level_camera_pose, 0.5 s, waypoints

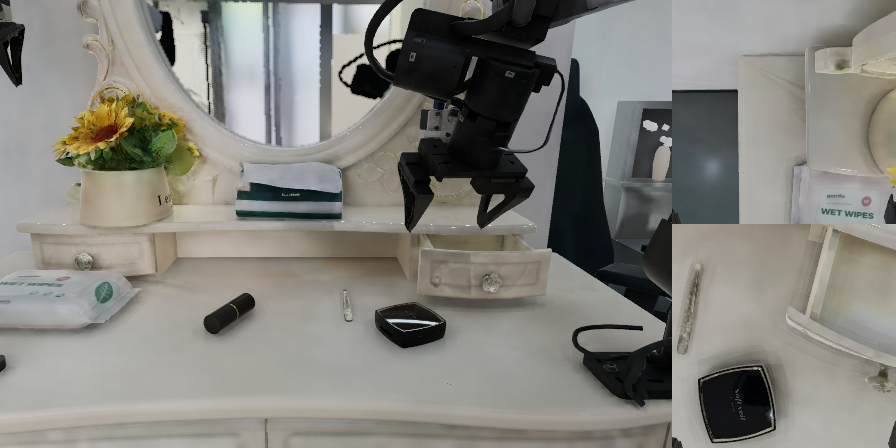R 133 132 538, -13 89 44, 96 1 27, 90. L -487 -28 672, -2 90 44, 100 0 3, 92. Camera 269, 0 25 97, 100 -1 0
R533533384487589544596501527090 L378493418498590544600500503092

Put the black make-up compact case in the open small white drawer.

R529550367466565568590500545091
